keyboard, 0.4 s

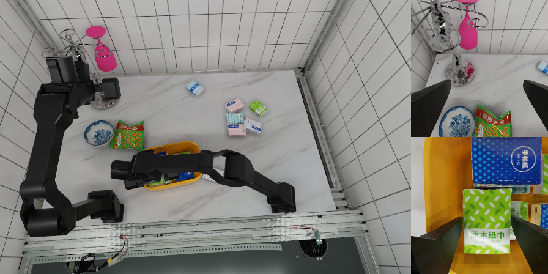R -186 845 278, -7 96 27, 97 0 23, 58. L -352 587 499, -6 62 79, 100 1 7, 86. Camera 893, 0 88 47, 100 0 0

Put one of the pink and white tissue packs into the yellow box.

R> d50 r53 w5 i1 q9 z19
